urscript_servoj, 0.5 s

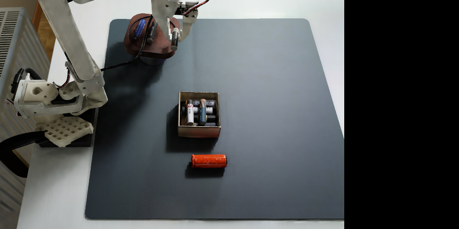R joints -32 -1 5 88 -33, 166 99 89, 0 1 -100, -100 7 0, 10. Camera 150 -281 476, 0 52 -85, 100 -1 0
servoj([-0.5523, -0.0219, 0.0959, 1.5321, -0.5757])
rq_move(234)

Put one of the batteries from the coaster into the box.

servoj([0.0031, 0.2017, -0.0486, 1.4427, 0.0019])
rq_move(249)
